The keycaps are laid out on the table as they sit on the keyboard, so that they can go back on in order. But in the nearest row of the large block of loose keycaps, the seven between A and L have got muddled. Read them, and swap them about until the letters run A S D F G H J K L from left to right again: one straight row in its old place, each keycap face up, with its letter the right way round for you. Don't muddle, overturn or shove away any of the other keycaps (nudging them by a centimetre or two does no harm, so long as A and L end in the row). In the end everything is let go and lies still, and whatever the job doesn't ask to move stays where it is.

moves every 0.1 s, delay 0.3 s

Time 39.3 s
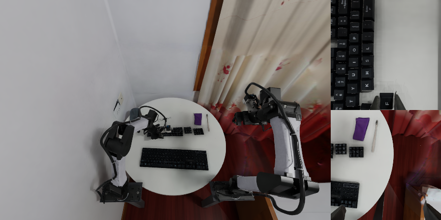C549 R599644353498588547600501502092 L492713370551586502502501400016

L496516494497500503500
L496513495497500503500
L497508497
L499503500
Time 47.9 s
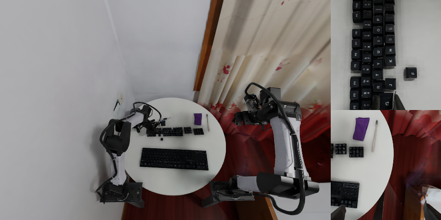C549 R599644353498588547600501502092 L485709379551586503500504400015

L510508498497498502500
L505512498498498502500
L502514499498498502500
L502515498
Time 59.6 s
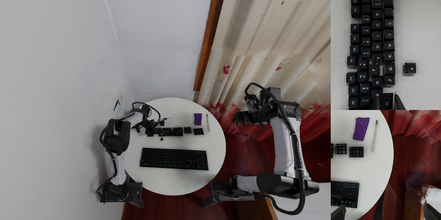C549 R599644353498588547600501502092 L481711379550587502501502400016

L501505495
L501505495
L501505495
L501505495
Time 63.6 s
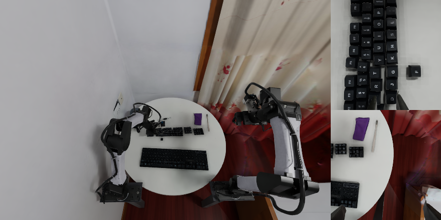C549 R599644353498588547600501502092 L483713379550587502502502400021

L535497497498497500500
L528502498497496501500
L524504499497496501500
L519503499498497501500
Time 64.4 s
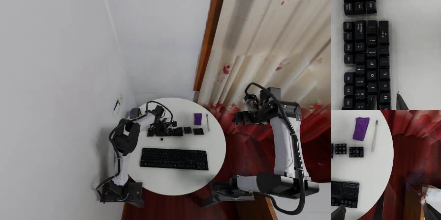C549 R599644353498588547600501502092 L503711377549587500500500400021

L501509501
L500510501
L499512499
L498511498
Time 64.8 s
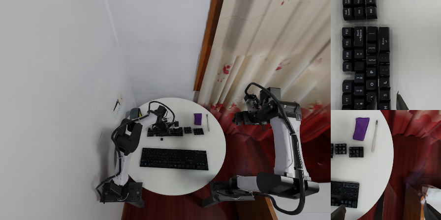C549 R599644353498588547600501502092 L505712377549587500501499400021

L498510496
L497509496
L497508496
L497508496
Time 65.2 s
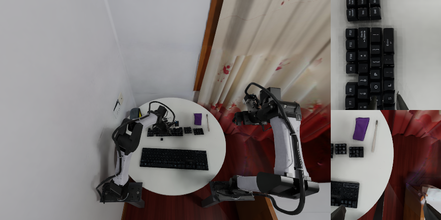C549 R599644353498588547600501502092 L505713378550587501501500400021

L497508496
L497508495
L498506496
L499503498
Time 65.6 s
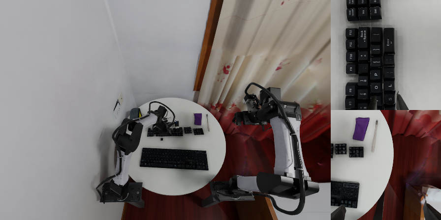C549 R599644353498588547600501502092 L505713378550587501501500400021

hold
hold
hold
hold
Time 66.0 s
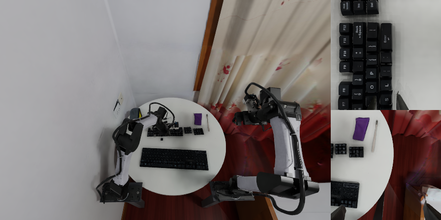C549 R599644353498588547600501502092 L504715377549587500502499400021

L500502499
L500505498499500500500
L499507498498500501500
L500505499
L500503499
hold
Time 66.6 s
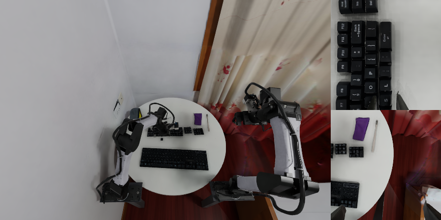C549 R599644353498588547600501502092 L504716376549587500502498400021

hold
hold
hold
hold
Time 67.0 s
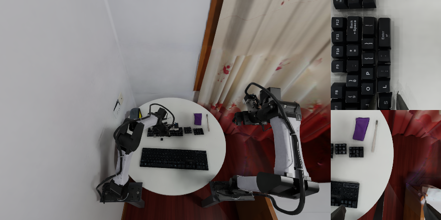C549 R599644353498588547600501502092 L504717376548588498502497400021

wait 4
L500498501
L501498501
L501498502
L501498502
L501498502501500499495
L501498502501500499495
L501498502501500499492
L501498502501500499493
L501498502501500499494
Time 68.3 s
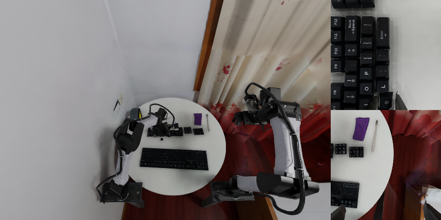C549 R599644353498588547600501502092 L504717376548588498502497400017

L501498502501500499495
L501498501500500499495
L500499501500500500506
hold
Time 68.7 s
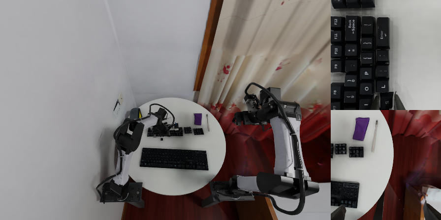C549 R599644353498588547600501502092 L504717376548588498502497400016

L502488504503500498500
L504478507505500497500
L504472507506500496500
L505467508508500496500
L504468507507500496500
L503473506506500496500
L499476505505500497500
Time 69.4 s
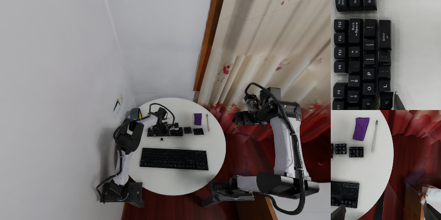C549 R599644353498588547600501502092 L505715377549587500502499400016

L494476504504500498500
L480477504504501498500
L466480505504501498500
L464484505503501499500
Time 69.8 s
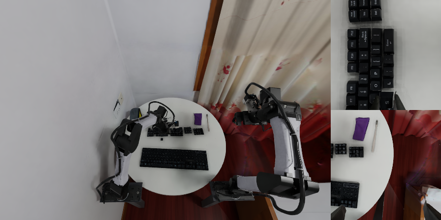C549 R599644353498588547600501502092 L505711378551586503502502400016

L460492499
L459498494
L463499492500503500500
L464498494500503500500
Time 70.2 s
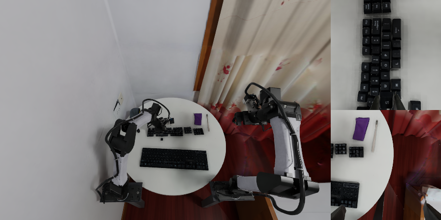C549 R599644353498588547600501502092 L495706381551586506504505400016

L468497493500503500500
L469497493500503500500
L473497493500503500500
L483501493500503500500
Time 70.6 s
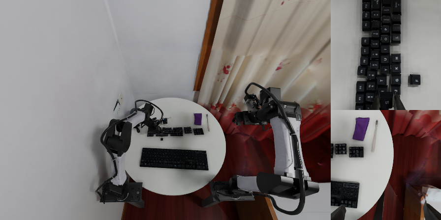C549 R599644353498588547600501502092 L484708381550586505504503400016

L492505492500503500500
L496508490499503500500
L496507491
L496509492
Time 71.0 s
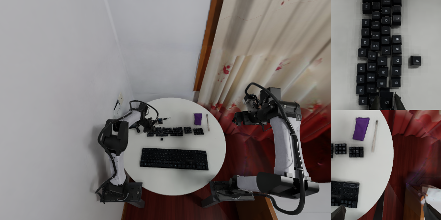C549 R599644353498588547600501502092 L478708380549587504503503400016

L497511492
L496513492
L496514491497501500500
L496513491496501500500
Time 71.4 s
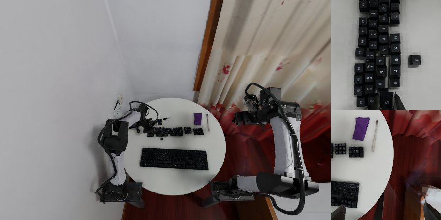C549 R599644353498588547600501502092 L478709380550587505502504400016

L496512491496501500500
L496512491496501500500
L496511491496501500500
L496511491496501500500
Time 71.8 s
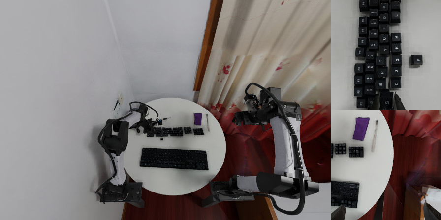C549 R599644353498588547600501502092 L478710380550587505502505400016

L496511491496501500500
L496510492497501500500
L497506495
L499502498
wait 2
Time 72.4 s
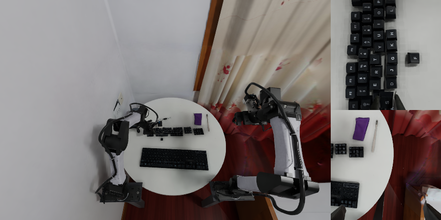C549 R599644353498588547600501502092 L477713378550587502502502400016

L499503499499500500500
L499506498498500501500
L498508497
L499509497497499501500
L499509498
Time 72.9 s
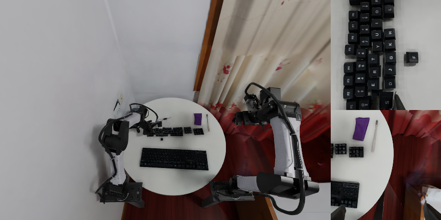C549 R599644353498588547600501502092 L477713378550587501501501400016

L499509498497499501500
L499507499
L499504500
hold
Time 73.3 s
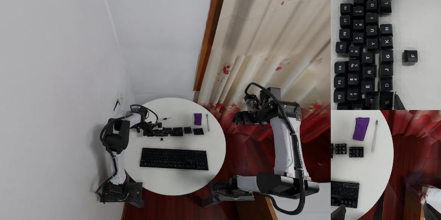C549 R599644353498588547600501502092 L477717377549587499501498400016

hold
hold
L500499501500500501514
L500500501500500501506
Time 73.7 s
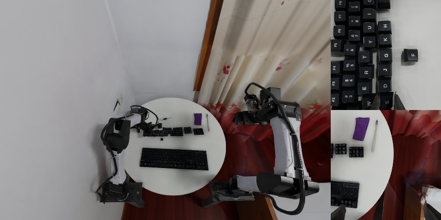C549 R599644353498588547600501502092 L477718377549587498501497400016

hold
hold
hold
L500499502
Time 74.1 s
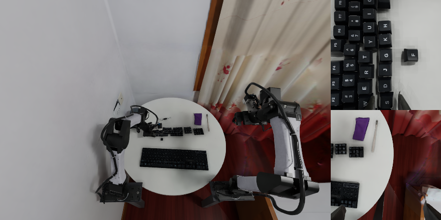C549 R599644353498588547600501502092 L477718377549587498501497400022

L500499502
L500498502
L501498503
L502488507504500499500
L503479510507500498500
L503474510508500498500
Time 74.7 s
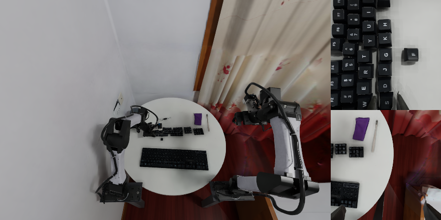C549 R599644353498588547600501502092 L476718376549587498501497400022

L503469509509500498500
L503468509509500498500
L503471508508500498500
L507477505506500498500
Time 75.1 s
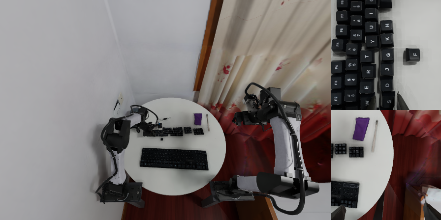C549 R599644353498588547600501502092 L476716378549587499501499400022

L511479503504500499500
L524483499502499499500
L537485498501500499500
L536488496
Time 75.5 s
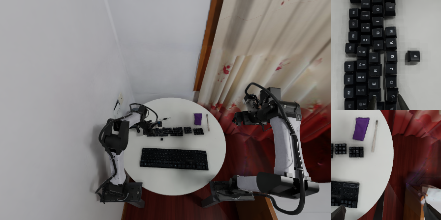C549 R599644353498588547600501502092 L477713379549587502502502400022

L532491498500498499500
L526497499
L524498500499498500500
L522501499
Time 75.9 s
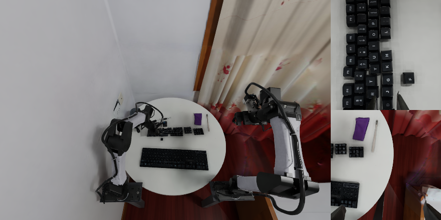C549 R599644353498588547600501502092 L487711377549587500500501400022

L518501499498498500500
L513500499
L508502501
L505504501
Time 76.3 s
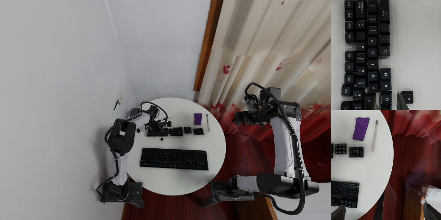C549 R599644353498588547600501502092 L494711376549587500501499400022

L504507501
L504509500
L503511498
L502509496
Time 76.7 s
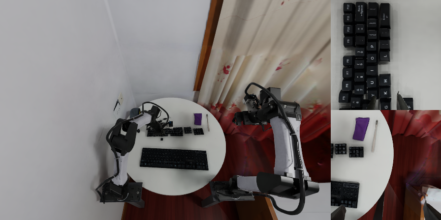C549 R599644353498588547600501502092 L495712377549587500502499400022

L502507495
L501506495
L501506494
L501506494
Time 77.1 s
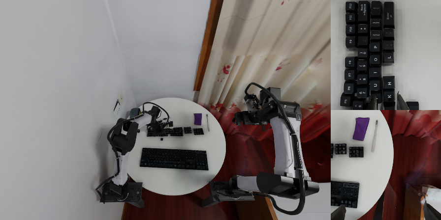C549 R599644353498588547600501502092 L495713378549587501502500400022

L501506494
L501505494
L501504495
L500502497
hold
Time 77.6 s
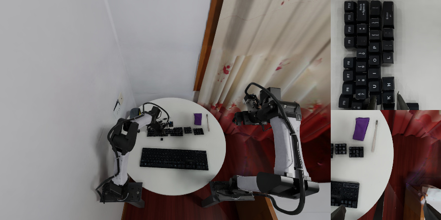C549 R599644353498588547600501502092 L496714377549587501502499400022

hold
hold
L500502500
L499505499499500500500
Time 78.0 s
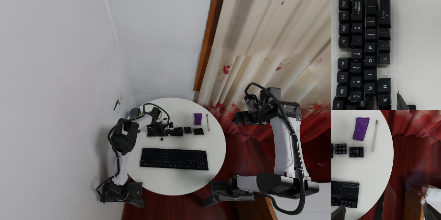C549 R599644353498588547600501502092 L496715376549587500502499400022

L499508498498500501500
L499507498
L499504499
hold
hold
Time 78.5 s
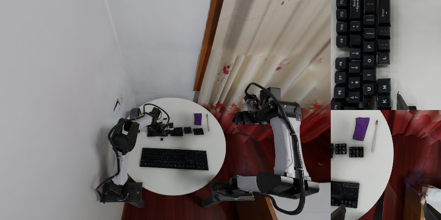C549 R599644353498588547600501502092 L496717376549587499502498400022

hold
L500500500500500500495
L500500500500500500495
L500500500500500500492
L500500500500500500492
L500500500500500500495
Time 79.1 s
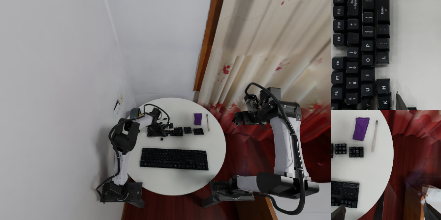C549 R599644353498588547600501502092 L496717376549587499502497400018

hold
hold
L500500500500500500506
hold
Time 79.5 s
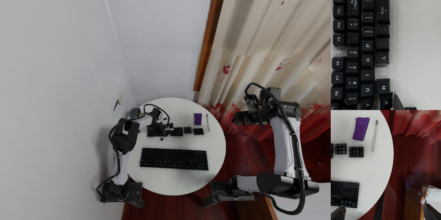C549 R599644353498588547600501502092 L496717376549587499502497400014

hold
L501490503502500499500
L503480507505500498500
L504474508506500497500
L504468509508500496500
L508467509507500496500
L512467508506500497500
L519473506504500498500
L524476508504500498500
L524480508504500498500
L519486507
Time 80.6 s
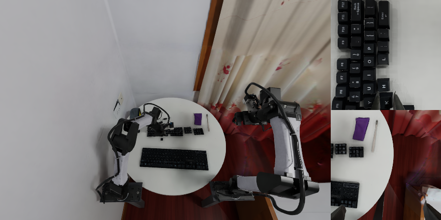C549 R599644353498588547600501502092 L498714376549587499502498400014

L513491506501499499500
L508497506
L505499507
L505500507
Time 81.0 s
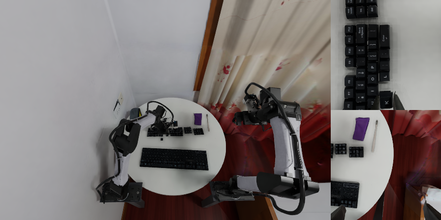C549 R599644353498588547600501502092 L504711376550587501501500400014

L505501507
L504502507
L503501505
L503500503
